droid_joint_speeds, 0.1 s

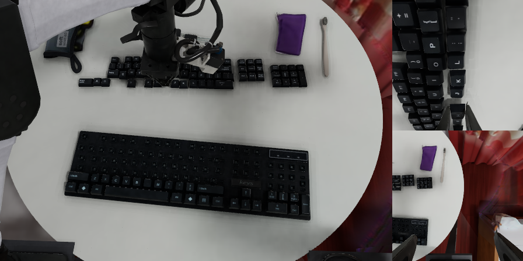R joints -13 79 98 -84 -7 -10, 280 -354 295, 45 2 -89, -1 -100 -3, 92. L joints -33 134 112 -70 0 58, 375 71 28, -2 2 -100, -100 1 2, 16. Camera 26 -13 535, 42 3 -91, 3 -100 -2

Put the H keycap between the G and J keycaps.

[0.00, 0.00, 0.00, 0.00, 0.00, 0.00, 0.00, -0.01, 0.00, -0.06, 0.07, 0.00, -0.01, 0.85]
